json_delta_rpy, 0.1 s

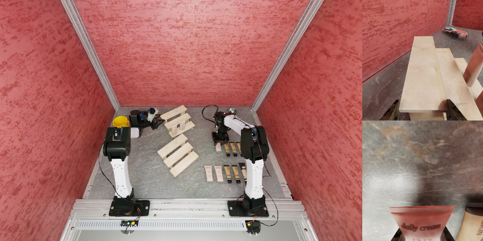R 374 -208 27, -14 3 -99, 2 -100 -4, 38. L 525 180 118, 54 -81 -20, -83 -55 -1, 51. Camera -120 50 894, 63 -1 -78, 0 -100 1

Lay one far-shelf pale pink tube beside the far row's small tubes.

{"right": {"position": {"x": -0.4, "y": 0.0, "z": -0.2}, "grip": 0.35}, "left": {"grip": 0.46}}
